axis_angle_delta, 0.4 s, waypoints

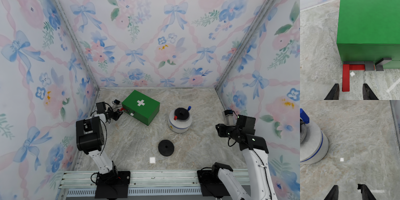R 233 -334 218, 65 0 -76, 0 -100 0, 34. L 441 315 67, 63 -47 -62, -57 -82 4, 35. Camera -94 95 902, 61 -2 -79, -1 -100 1

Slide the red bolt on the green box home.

right position: 0.0 0.0 0.0; rotation: -0.55 -0.76 -0.35 0.1; gripper: 3.5
left position: 1.2 0.0 -0.5; rotation: 0.66 -0.60 0.45 2.2; gripper: 3.4
